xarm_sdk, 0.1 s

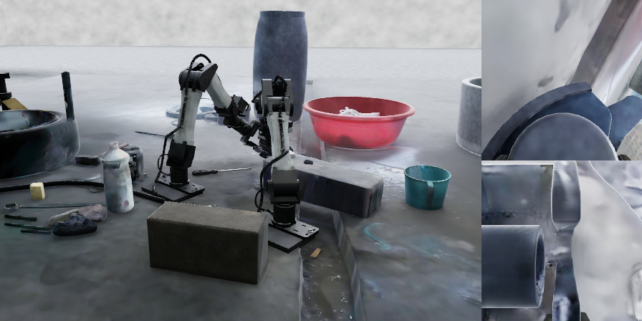R 420 121 67, 46 7 -89, -7 -99 -11, 14. L 461 218 84, 61 -54 -58, 62 -14 77, 64. Camera -885 -864 558, 71 64 -31, 67 -74 0
right.set_servo_cartesian([419.6, 121.3, 67.3, -172.9, -26.8, -7.0])
right.set_gripper_position(127)
left.set_servo_cartesian([461.5, 217.7, 83.9, 127.1, 14.4, 59.0])
left.set_gripper_position(581)

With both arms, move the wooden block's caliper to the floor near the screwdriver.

right.set_servo_cartesian([411.6, 104.0, 43.7, -179.0, -26.5, -5.7])
right.set_gripper_position(0)
left.set_servo_cartesian([450.5, 200.6, 59.4, 128.7, 23.0, 57.0])
left.set_gripper_position(209)
